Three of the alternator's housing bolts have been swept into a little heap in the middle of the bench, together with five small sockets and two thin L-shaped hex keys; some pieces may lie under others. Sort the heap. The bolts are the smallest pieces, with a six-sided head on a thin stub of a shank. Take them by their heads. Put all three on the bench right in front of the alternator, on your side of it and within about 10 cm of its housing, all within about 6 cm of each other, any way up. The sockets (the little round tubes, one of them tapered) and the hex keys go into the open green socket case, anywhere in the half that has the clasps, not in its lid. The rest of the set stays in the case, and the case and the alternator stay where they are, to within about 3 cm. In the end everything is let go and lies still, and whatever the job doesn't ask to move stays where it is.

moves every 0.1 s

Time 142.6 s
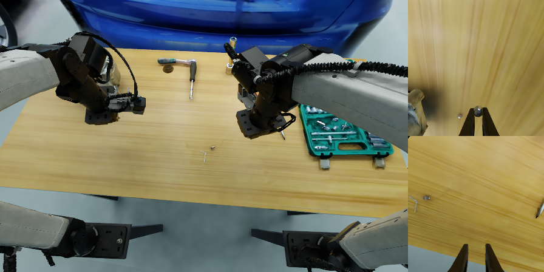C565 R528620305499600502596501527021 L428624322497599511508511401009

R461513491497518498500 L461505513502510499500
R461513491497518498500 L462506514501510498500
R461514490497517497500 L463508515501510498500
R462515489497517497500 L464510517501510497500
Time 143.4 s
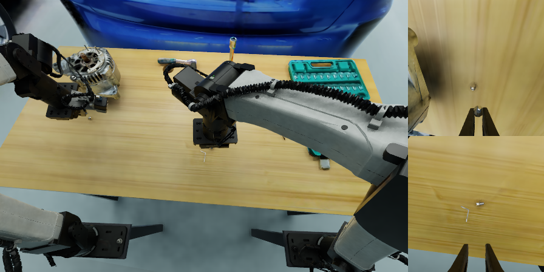C565 R502623299497600502600502503021 L401627328497599516497516401009

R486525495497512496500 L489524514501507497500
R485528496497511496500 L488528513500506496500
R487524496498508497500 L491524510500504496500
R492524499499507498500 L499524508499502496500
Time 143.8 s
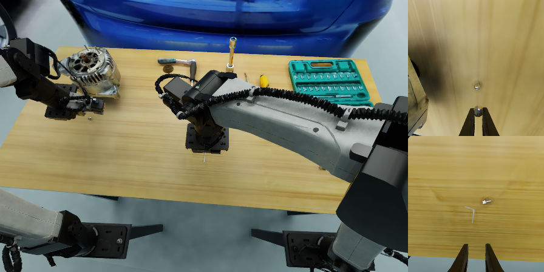C565 R499627297500600500600500494021 L398630331498598518493517402009

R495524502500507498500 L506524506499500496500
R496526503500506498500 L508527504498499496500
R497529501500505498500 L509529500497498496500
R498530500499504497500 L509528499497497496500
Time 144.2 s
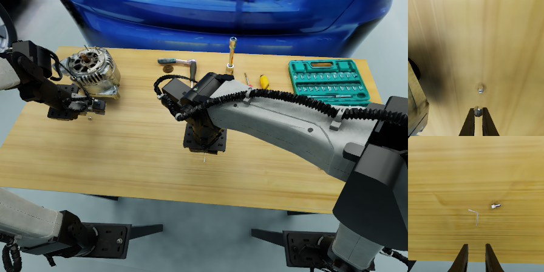C565 R497628298498600501599502489021 L397633332498598520493519402009

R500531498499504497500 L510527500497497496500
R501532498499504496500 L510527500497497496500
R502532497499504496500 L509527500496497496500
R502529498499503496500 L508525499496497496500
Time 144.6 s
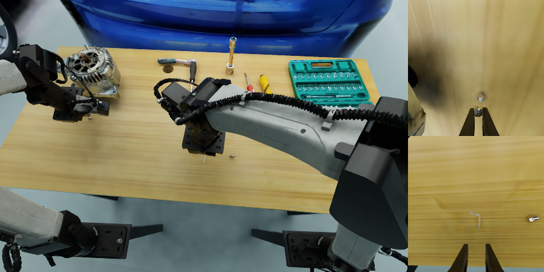C565 R496631297498600501599502485021 L399635332498598520494520402009

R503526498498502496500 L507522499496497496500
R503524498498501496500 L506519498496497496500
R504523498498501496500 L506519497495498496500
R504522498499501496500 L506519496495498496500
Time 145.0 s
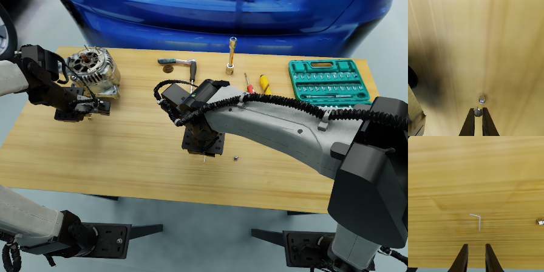C565 R496631297498600501599502485021 L399636333498598521495521402009

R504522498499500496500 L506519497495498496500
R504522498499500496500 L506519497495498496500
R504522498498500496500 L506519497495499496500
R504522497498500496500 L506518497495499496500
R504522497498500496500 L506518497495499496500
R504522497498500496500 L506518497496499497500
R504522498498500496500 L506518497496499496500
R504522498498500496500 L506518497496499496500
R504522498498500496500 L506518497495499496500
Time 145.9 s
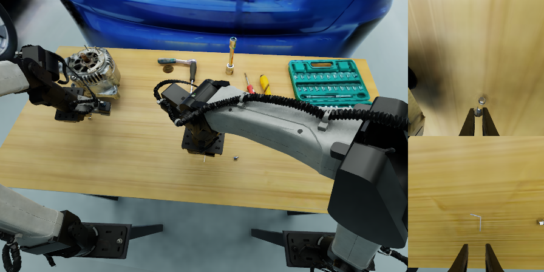C565 R496631297498600501599503484021 L399636333498598521495521402009

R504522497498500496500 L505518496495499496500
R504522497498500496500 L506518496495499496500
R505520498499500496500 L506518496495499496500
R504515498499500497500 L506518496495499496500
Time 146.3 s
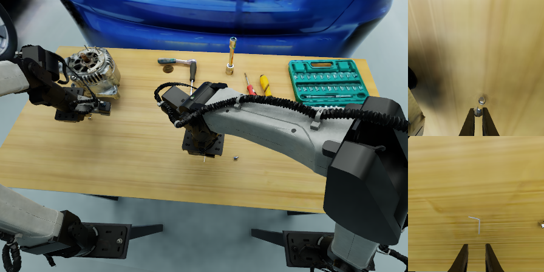C565 R496634297499600500599501484021 L399636333498598521495521402009

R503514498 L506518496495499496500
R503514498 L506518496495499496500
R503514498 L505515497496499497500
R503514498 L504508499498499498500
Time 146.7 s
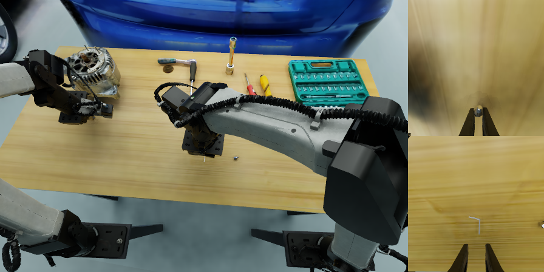C565 R496634297499600500599501484021 L400640332499599517496517401009

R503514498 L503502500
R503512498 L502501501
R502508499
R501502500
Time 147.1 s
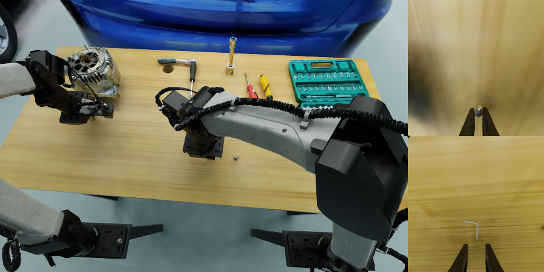C565 R497637297501600499599499485021 L400640332500599516496516401009

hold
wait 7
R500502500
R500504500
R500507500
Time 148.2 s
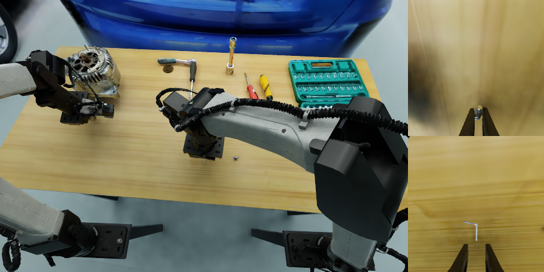C565 R497638296501600499599499484021 L400641332500599516496516401009

R499508501501500500495
R499509501
R499509501
R499510501
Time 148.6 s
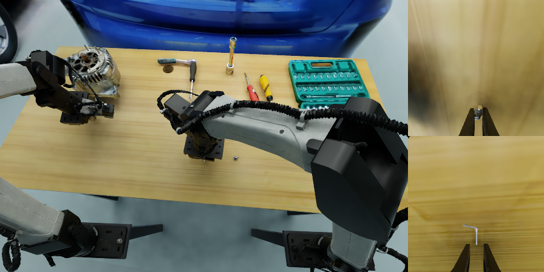C565 R497640296500600499599500484016 L400641332500599516496516401009

R499510501
R499511501
R500511501
R500508501
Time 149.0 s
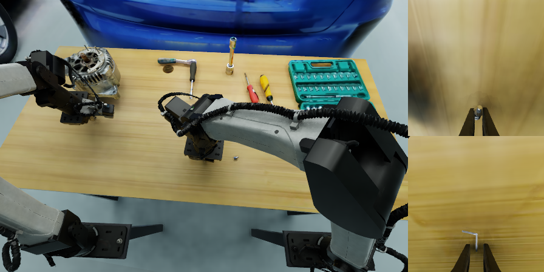C565 R497642296500600499599500484016 L400641332500599516496516401009

R499505501
R499503501
R500503501
R500503501
R500503500
R500503500
R501503500
R501503500
R501503500
R501502500
R500502500
R500502500
R500502501
R501502501
R501502501
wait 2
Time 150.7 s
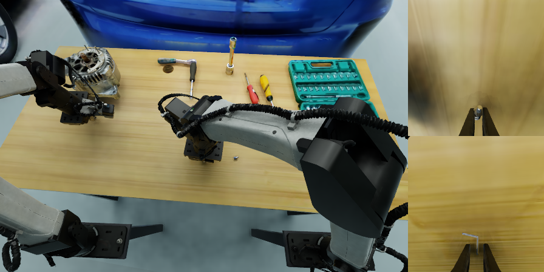C565 R497643296500600499599500484016 L400641332500599516496516401009

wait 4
R500501501500500499495
R500501501500500499495
R501501501500500499495
R501501501500500499495
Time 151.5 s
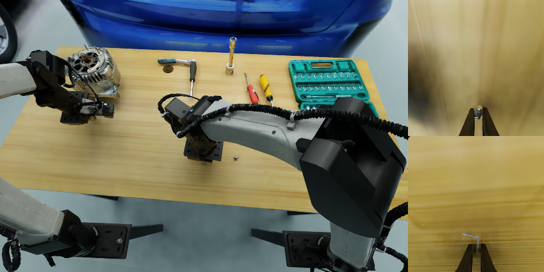C565 R497643296500600499599500484008 L400641332500599516496516401009

R501501501500500499495
R501501501500500499495
hold
hold
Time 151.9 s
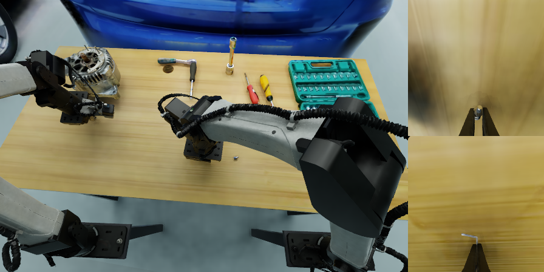C565 R497643296500600499599500484001 L400641332500599516496516401009

hold
hold
R501501500500500499507
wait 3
R501482501 L501479499500500500514
R501462501 L501458497
R508452502 L510449495500499500496
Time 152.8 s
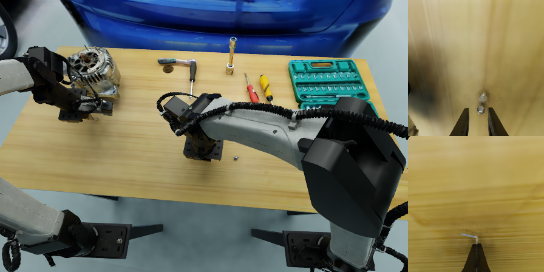C565 R496640297501600499599499485001 L400637333500598517496517402019

R514446503 L520447488499498500494
R528451503 L532457480498497500494
R535450506 L537468475496496500500
R540455510502499503500 L538478474495494500500
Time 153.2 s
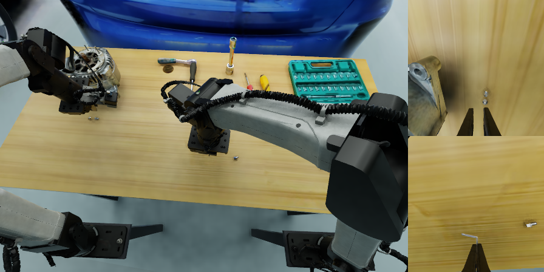C565 R502632299502600499598498483001 L411626332502598519495519402012

R544464506501497502500 L536484473495493501500
R546474502500496500500 L535489472495492501500
R545478502500496500500 L534492471495492502500
R543479503501496501500 L533494471495492502500
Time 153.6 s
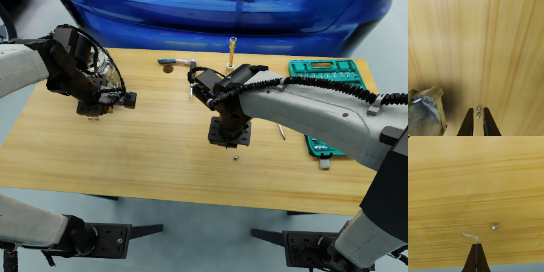C565 R515629301503600497598497482001 L426624329502599516497516401012

R543478504502496502500 L533494472495492502500
R542479505502495502500 L532494473496491502500
R541480506503495503500 L531494474496491503500
R540481507503495503500 L530494474496491503500
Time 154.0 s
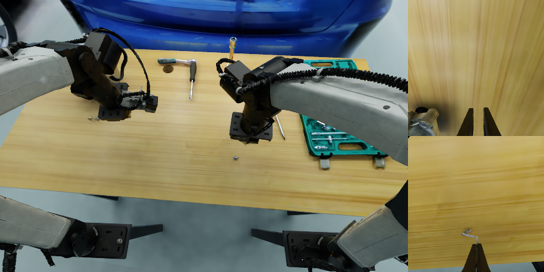C565 R529627304503600496598496482001 L441624324502599514500514401012

R540482507504495503500 L529494475497491503500
R538481508504495503500 L529494476497491503500
R538482508505495503500 L529494478497491503500
R538482509505495503500 L530493480497492503500
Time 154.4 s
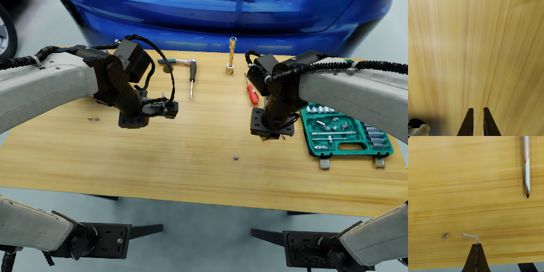C565 R542627306503600495598497482001 L454624318502599511503511401012

R538483508505494503500 L530493483497492503500
R538483509505494503500 L531495485497491503500
R538483509505494502500 L530499484496491503500
R537483509505495502500 L529500483496491504500
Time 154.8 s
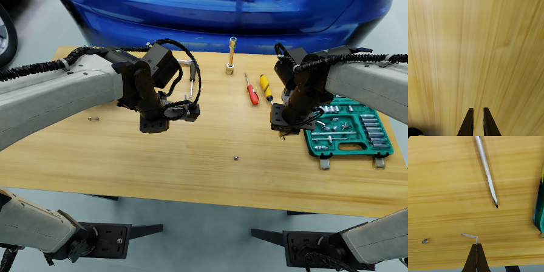C565 R554626309502600495598497482001 L468623314503599510507510401012

R537483508505495502500 L529499484496491504500
R538483508505495502500 L530498485497491504500
R538483508505495502500 L530498485497491504500
R538482509505495502500 L529498484497491504500
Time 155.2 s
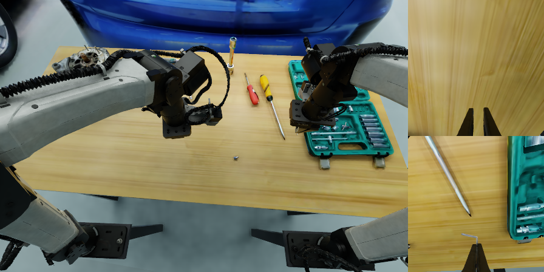C565 R567626312501600494598498482001 L482623310503600508511508401012

R537482510506495501500 L528498485497492504500
R536481512506495501500 L528498485497492504500
R536481514506495501500 L528499485496492504500
R537482516505495501500 L529499484496492504500
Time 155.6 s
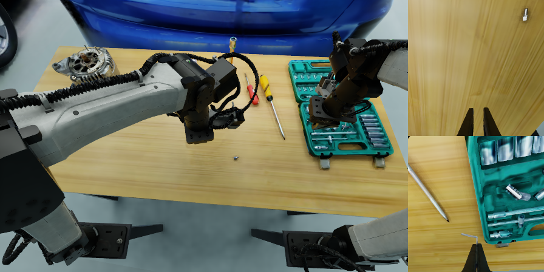C565 R580625314500600497598499482001 L496623307503600507515506401012

R538486514503496501500 L529500484496492504500
R537491511502496501500 L529501483496492504500
R537493508501496501500 L529501483495492504500
R536496508501496501500 L528504483495492504500
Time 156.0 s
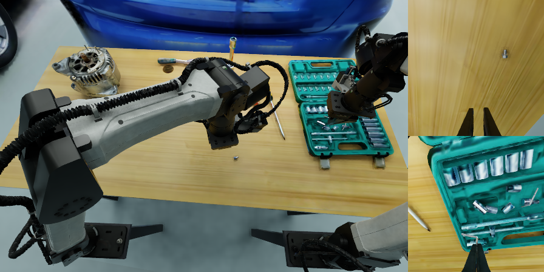C565 R592625318500600498598499481001 L509624303503600506520505402012

R535498510502496501500 L527506482495492504500
R523496507502495500500 L513506485495493504500
R517501507503495500500 L509510487496494505500
R513503509504496500500 L507512489496494505500
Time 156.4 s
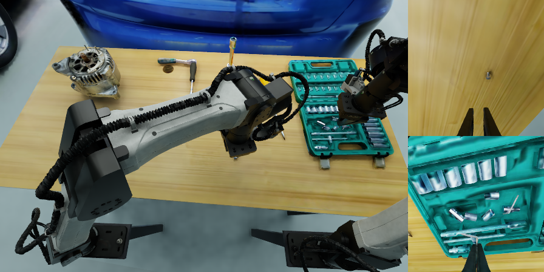C565 R600628318500600496598500483001 L518627299503600504523503403012

R513507511504497500500 L510513491497495504500
R511504510505498500500 L503510494497496504500
R505503510505499500500 L498510493497496503500
R501502509505500500500 L495510494497495503500
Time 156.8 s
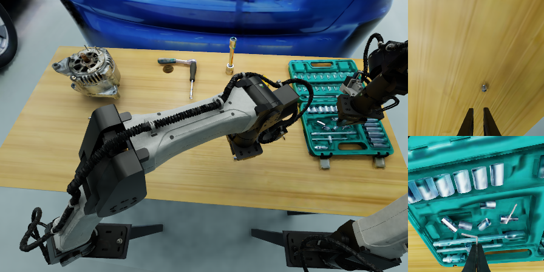C565 R602631320500600496599500483001 L522630298502600502527502404012

R498504507504501500500 L494512496498495503500
R497506505503502500500 L495515496498496503500
R496506504503502500500 L495517496498496503500
R495506505503502500500 L496518496498496503500
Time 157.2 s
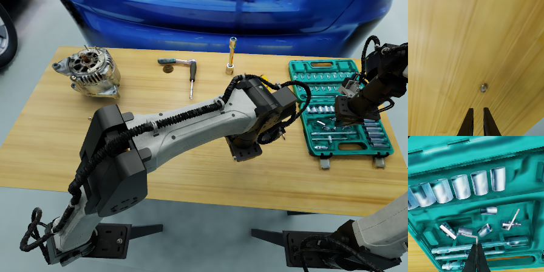C565 R602634320500600497598499482001 L521632297501600501530501405012

R495505505503503500500 L496518496499497502500
R495505505503503500500 L496518496499497502500
R497502505503502500500 L497514497499498502500
R498500504503501500500 L498509498
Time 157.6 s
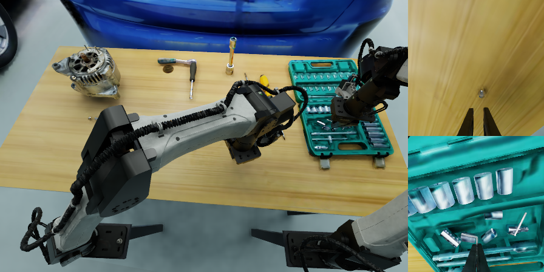C565 R601636321500600497598499480001 L521635297500600501532501405012

R498498504503501501500 L497507499
R498497503 L497507499
R498497503 L497507498
R498497503 L496507498
R498497503 L496507498
R498497503 L496507498
R498497503 L496507498
R498497502 L496507498
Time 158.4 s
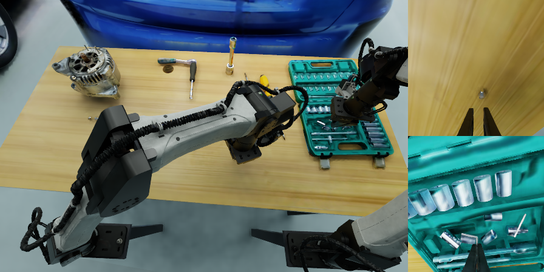C565 R601636321500600498598499479001 L521635297501600501532501405012

R498497502 L496507498
R499497501 L496507498
R499497501 L496506498
R499497501 L496506498
R499497501 L496506498
R499496501 L496506498
R499496501 L496506498
R499496501 L497506498
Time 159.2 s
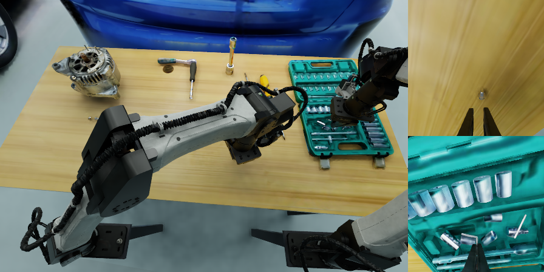C565 R601636321500600498598499479001 L521635297501600501533501405012

R499496501 L497505499
R499496501 L497505499
R499497501 L498504499
R499497501 L498504499
R499496501 L498504499
R499496502 L498503499
R499496502 L498503499
R499496502 L498503499
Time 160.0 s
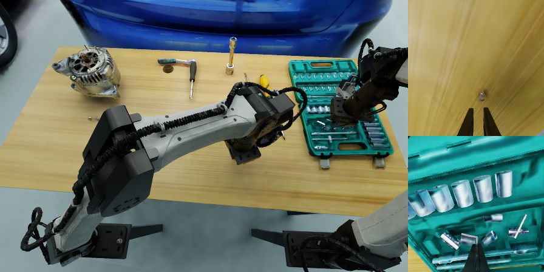C565 R601636321500600498598499479001 L521636297500600501533501405012

R499496502501500500514 L498505498499499501512
R499496502501500500511 L499508497499499501512
R499496501501500500505 L500511497499499501507
R499496502 L500513496
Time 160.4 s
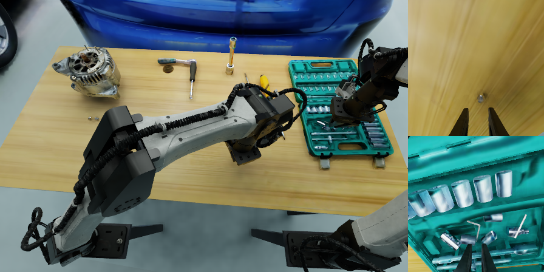C565 R601636321500600498598499479012 L521637297500600501533501406023

R499496502 L499511497
R499496502 L498507498
R499496501 L499504499
R499496501 L499503499
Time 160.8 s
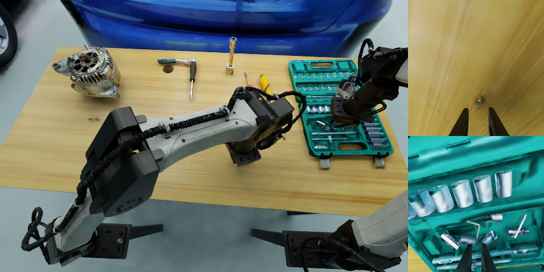C565 R601636321500600498598499479012 L522639296500600501533500406023

R499496502 L498503499
R499496502 L498503499
R499496502 L498503499
R499496501 L498503499
R499496501 L498503499
R499496501 L498503499
R499496501 L498503499
R499496501 L498503499
R499497501 L498503499
R500497501 L499502499
R500497501
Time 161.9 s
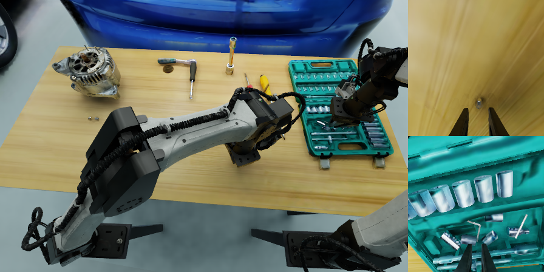C565 R600636321500600498598499479012 L521639296500600500534500406023

R500497501
R500497501
R500497501
R500497501
R500497501
R500498501
hold
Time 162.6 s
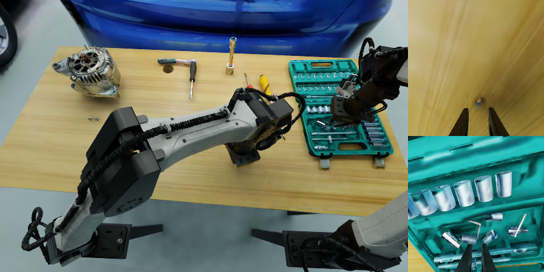C565 R600636321500600499598499479012 L521639296500600500534500406023

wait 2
L500502500
L499504500
L499506500
L500506500
L501506501
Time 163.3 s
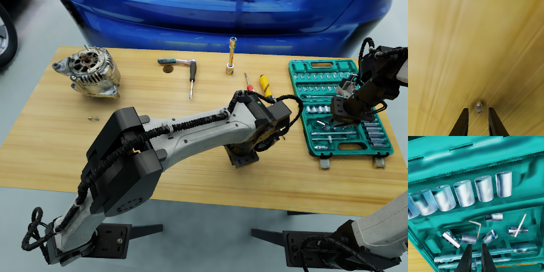C565 R600636321500600499598499479012 L521641295499600500534500406023

L502506501
L501504501
L501502501
hold
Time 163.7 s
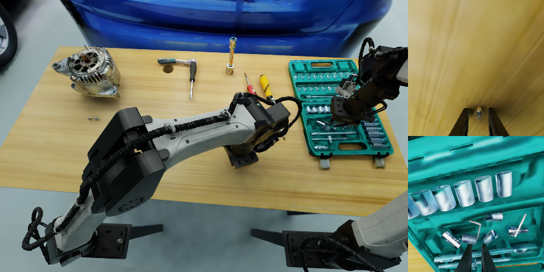C565 R600636321500600499598499479012 L521643296499600500534500406023

hold
hold
hold
L500499500501501500495
L500499500500501500495
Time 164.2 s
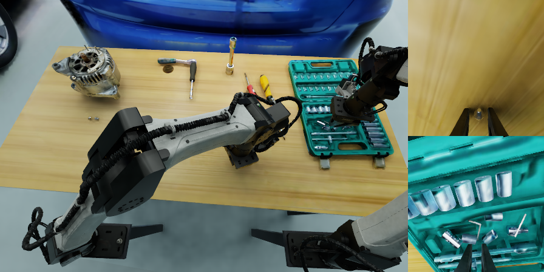C565 R600636321500600499598499479012 L521643296500600500534500406020

L500499500500501500494
L500499501501500500494
L500499501501500500494
L500499501501500500495
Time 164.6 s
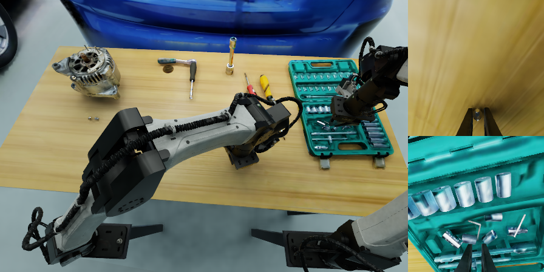C565 R600636322500600499598499479012 L521643295500600500533500406012

L499499502501500500495
L499499502501500500495
L499499502501500500495
L499499502501500501495
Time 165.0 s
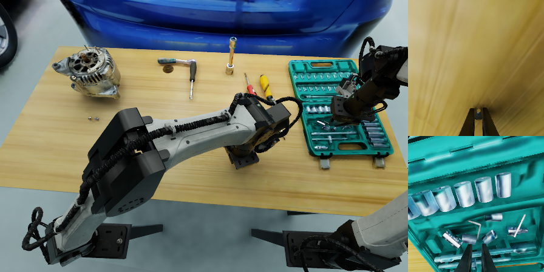C565 R600636322500600499598499479012 L521643295500600500533500406009

L498499502501500501495
R500487499 L498478502501500501507
R500474498 L498457502
R500463495 L489447505501502501500
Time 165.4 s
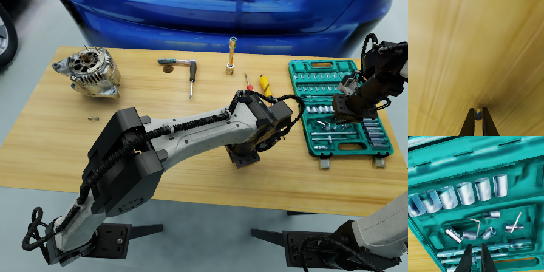C565 R601632322501600500598499479012 L522639296500600500533500406009

R499458490 L478445507502503501500
R498460482 L461455507502504502500
R498464476 L453456511503506501500
R498467471496500501500 L449460516503506500500
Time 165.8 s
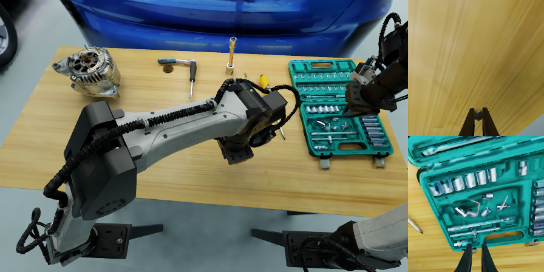C565 R600619320501600502598499479012 L513632296498600499531499405009

R499469469497500501500 L452466519504507499500
R500479476497499501500 L454474519505508499500
R502489484 L457478519506509498500
R502499490497499501500 L460479521507509497500
